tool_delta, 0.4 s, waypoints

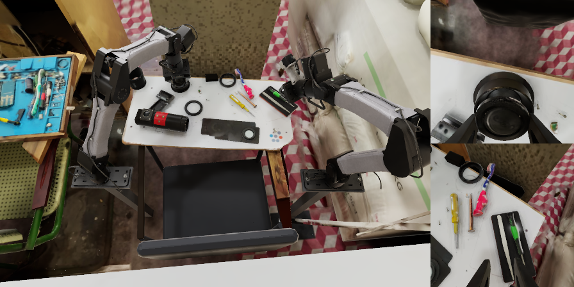R 232 780 582, -35 75 56, 85 0 53, 28. L -169 869 702, -2 99 12, 99 1 15, 54. Camera 908, -2 90 43, 100 2 0

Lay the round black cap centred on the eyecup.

R500500500500500500499 L499500500500500500514
